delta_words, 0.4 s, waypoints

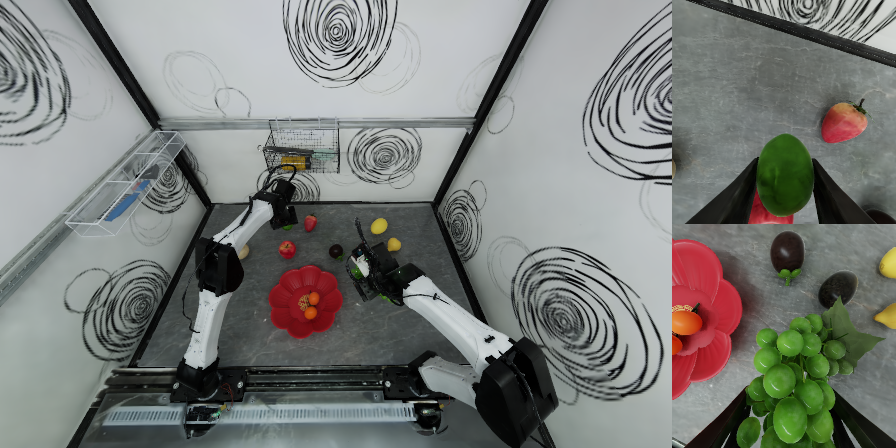R 106 685 322, -20 89 40, 83 -6 55, 71. L -205 700 596, -4 90 43, 96 -8 27, 49. Camera 799, 0 77 64, 100 0 0

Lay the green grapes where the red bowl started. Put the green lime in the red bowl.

R left 2 up 16 away 2 tipaway 2 close 41 L right 2 up 26 away 2 tipaway 3 ccw 1 tipright 1 close 43
